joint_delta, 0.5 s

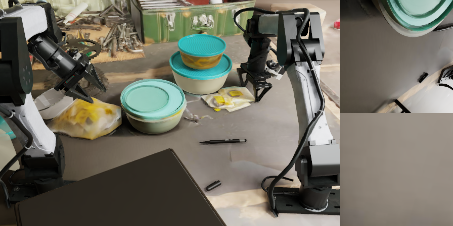R joints 8 139 119 -71 -1 78, 464 -238 17, -2 4 -100, -94 -35 0, 91. L joints 7 72 61 -84 41 -1, 186 223 175, 2 -65 -76, 17 -74 65, 41. Camera -527 -4 643, 80 4 -59, 5 -100 0

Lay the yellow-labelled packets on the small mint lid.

R500501495503500500499 L500500500500500500501
